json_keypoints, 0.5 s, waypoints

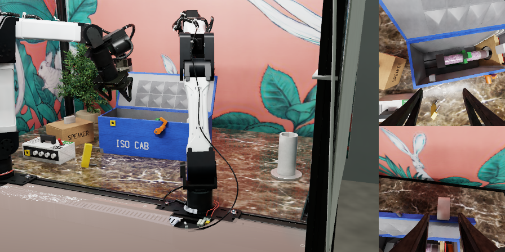R 543 -115 267, 76 9 -65, 13 -99 1, 51. L 315 84 197, 47 -8 -88, -10 -99 4, 74. Camera -973 -642 518, 90 34 -27, 35 -94 0
{"right": {"points": [452.2, -125.7, 344.4, 538.2, -79.6, 266.0, 547.6, -149.9, 267.0]}, "left": {"points": [259.1, 93.2, 302.2, 310.5, 37.2, 198.2, 320.1, 130.1, 195.0]}}

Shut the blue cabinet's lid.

{"right": {"points": [448.9, -128.4, 353.5, 537.3, -81.7, 278.0, 545.9, -152.7, 278.2]}, "left": {"points": [168.3, 241.2, 255.2, 212.8, 185.9, 147.5, 227.8, 279.4, 147.3]}}
